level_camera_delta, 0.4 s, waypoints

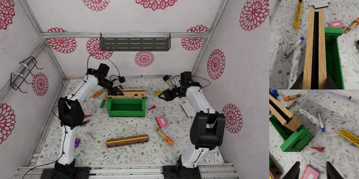R 174 693 531, -61 69 38, 69 25 68, 48. L -89 705 563, 75 66 0, -1 0 -100, 34. Camera 881, -1 77 64, 100 1 0

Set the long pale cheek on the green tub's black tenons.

R500502500499500500501 L501498498499501499466
